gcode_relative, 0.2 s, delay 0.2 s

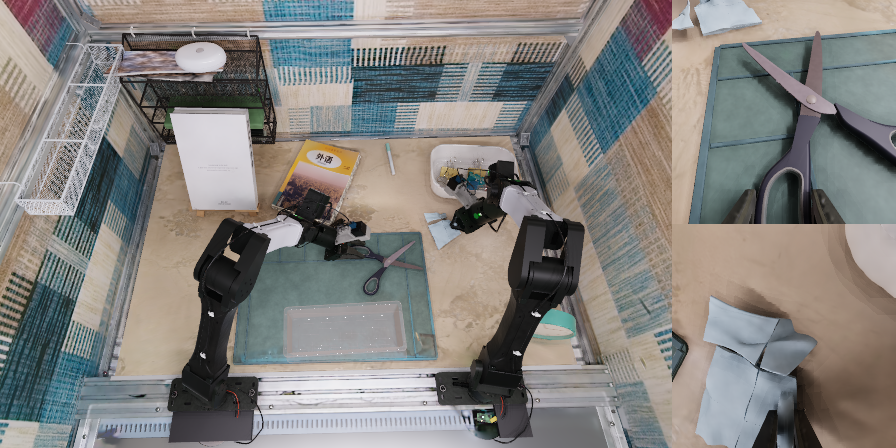R 417 -312 29, 20 36 -91, 53 -82 -21, 9. L 349 -46 23, -11 -82 -56, -99 13 0, 33. Camera -87 11 997, 47 1 -88, -2 -100 -2

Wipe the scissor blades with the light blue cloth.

T1 G91 G1 X-0.1 Y-0.4 Z0.0 A0.0 B0.0 C0.0 S0.0
T2 G91 G1 X-0.1 Y0.0 Z-0.5 A0.0 B0.0 C0.0 S0.0
